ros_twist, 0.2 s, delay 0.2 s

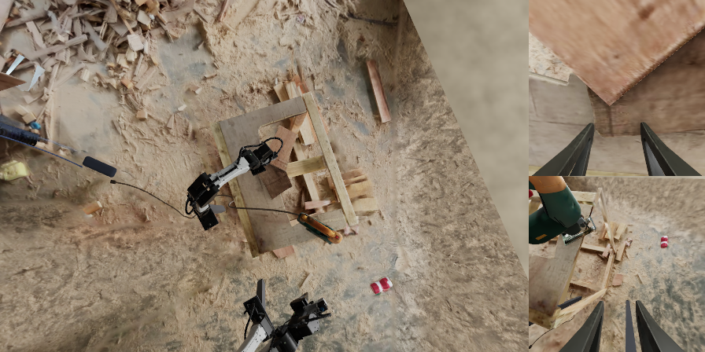R 262 -277 903, 59 11 -80, 5 -99 -10, 40. L 358 371 760, 13 1 -99, -11 -99 -3, 58. Camera 280 156 2164, 6 10 -99, 88 -48 0

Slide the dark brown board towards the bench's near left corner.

right_twist: {linear: {x: 0.000, y: 0.000, z: 0.000}, angular: {x: 0.00, y: 0.00, z: 0.00}}
right_gripper: {position: 0.040}
left_twist: {linear: {x: 0.007, y: -0.055, z: -0.008}, angular: {x: -0.03, y: 0.06, z: -0.01}}
left_gripper: {position: 0.058}
